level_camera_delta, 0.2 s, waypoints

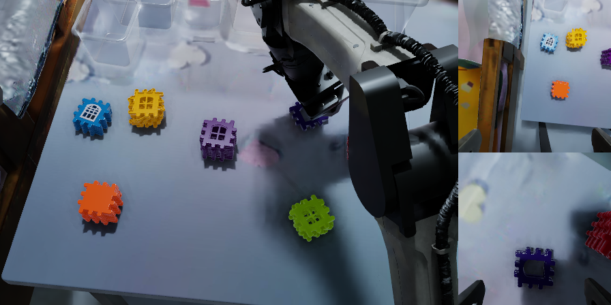R 122 655 481, 35 92 19, 42 3 -91, 86. L -294 417 303, 0 89 45, 100 0 0, 94. Camera 733, -2 87 49, 100 2 0

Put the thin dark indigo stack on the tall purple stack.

R495521503498514495499
